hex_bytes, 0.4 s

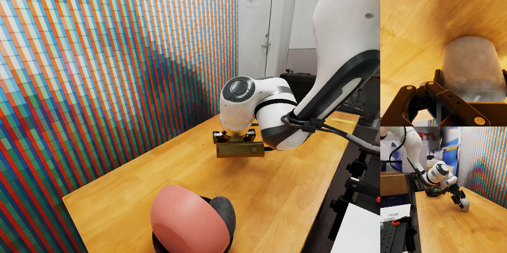R 131 386 612, 8 80 60, -99 3 10, 75. Camera 424, -4 44 90, 100 8 0

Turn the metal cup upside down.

80080B8017FA7EE7F9000
